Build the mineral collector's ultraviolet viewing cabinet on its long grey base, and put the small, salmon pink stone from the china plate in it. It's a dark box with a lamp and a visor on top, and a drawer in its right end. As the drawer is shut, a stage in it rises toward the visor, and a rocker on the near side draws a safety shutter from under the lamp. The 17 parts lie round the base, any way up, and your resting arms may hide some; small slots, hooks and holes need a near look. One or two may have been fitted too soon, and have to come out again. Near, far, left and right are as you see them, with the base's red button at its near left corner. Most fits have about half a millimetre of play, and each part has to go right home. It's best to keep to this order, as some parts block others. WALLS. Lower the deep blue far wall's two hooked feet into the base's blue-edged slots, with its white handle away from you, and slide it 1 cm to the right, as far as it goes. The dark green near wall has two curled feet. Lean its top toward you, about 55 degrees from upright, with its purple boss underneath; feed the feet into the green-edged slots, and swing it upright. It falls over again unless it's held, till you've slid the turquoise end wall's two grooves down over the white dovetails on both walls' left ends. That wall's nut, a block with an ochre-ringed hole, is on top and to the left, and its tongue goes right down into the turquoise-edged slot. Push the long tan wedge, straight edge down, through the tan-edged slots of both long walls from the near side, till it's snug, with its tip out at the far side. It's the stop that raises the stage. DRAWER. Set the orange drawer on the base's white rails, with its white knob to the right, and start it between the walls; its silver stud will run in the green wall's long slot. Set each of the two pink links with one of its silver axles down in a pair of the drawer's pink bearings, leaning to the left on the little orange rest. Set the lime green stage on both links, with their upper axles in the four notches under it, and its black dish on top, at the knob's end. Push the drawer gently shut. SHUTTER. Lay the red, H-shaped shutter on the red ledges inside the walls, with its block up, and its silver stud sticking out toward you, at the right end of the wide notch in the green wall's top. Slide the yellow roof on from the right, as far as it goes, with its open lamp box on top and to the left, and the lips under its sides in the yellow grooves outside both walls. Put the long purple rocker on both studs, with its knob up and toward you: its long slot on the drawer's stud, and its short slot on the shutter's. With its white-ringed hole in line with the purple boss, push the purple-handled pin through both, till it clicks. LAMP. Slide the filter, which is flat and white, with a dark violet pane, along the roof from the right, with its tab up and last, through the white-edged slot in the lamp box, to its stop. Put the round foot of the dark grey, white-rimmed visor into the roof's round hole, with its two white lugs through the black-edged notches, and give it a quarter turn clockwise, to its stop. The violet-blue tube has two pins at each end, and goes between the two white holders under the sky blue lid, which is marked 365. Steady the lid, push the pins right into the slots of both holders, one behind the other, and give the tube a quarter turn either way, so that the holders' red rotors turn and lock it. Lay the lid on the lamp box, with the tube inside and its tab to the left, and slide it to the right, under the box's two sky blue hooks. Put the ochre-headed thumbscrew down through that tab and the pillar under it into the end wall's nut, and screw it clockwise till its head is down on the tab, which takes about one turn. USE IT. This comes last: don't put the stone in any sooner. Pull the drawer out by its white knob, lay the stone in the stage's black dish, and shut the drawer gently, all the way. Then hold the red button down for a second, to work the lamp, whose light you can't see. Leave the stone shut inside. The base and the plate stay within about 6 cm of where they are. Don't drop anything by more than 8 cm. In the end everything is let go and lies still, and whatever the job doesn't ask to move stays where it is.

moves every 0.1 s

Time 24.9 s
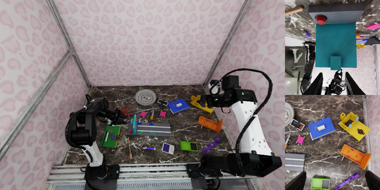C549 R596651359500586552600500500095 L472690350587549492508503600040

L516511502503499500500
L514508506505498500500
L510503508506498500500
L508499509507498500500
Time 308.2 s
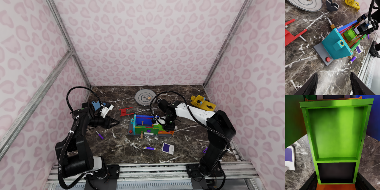C549 R540708347499600503506497600056 L456681344578557525560444442058

hold
hold
hold
R500501499498500500514
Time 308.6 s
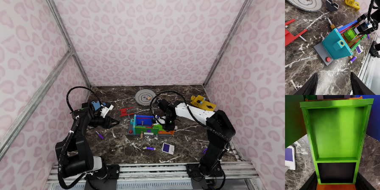C549 R540708347499600502507498600056 L456681344578557525560444442058

R500501499498499500511
R500501499499499500510
hold
hold
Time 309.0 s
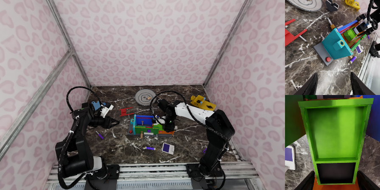C549 R540708347499600502506499600066 L456681344578557525560444442058

hold
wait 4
R506491491496500498500
R513483483492500495500
R512470484493500496500
